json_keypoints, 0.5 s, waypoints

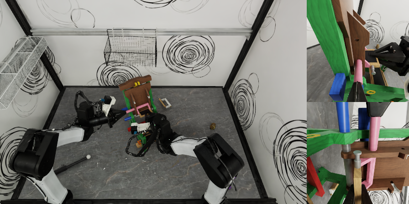R 405 -31 162, 86 43 -26, 23 11 97, 8. L 402 88 174, 43 -88 -17, -85 -47 24, 3. Camera -125 -53 897, 64 -1 -77, -1 -100 1
{"right": {"points": [301.8, -82.8, 192.4, 402.3, -32.2, 148.3, 408.6, -29.1, 174.9]}, "left": {"points": [350.2, 194.2, 194.9, 392.7, 82.9, 176.8, 412.2, 93.5, 171.3]}}

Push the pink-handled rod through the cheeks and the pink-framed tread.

{"right": {"points": [300.6, -82.9, 174.9, 404.9, -29.5, 146.8, 407.6, -28.3, 166.6]}, "left": {"points": [338.5, 212.6, 194.5, 380.4, 101.0, 176.5, 400.4, 111.9, 170.9]}}
